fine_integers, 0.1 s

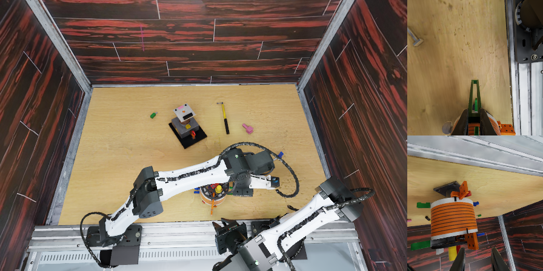R 13 -75 148, 63 37 -68, -37 92 16, 27. L 130 -178 145, 0 -28 -96, -99 13 -4, 15. Camera -108 -8 936, 50 -3 -86, -3 -100 1
1266,-7536,14759,-3664,23234,3793,2731,12998,-17819,14457,19299,-22193,3183,1488

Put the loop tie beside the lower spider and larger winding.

2562,-9450,14437,-4765,22376,2265,2778,13010,-16567,14651,19656,-22184,2748,0
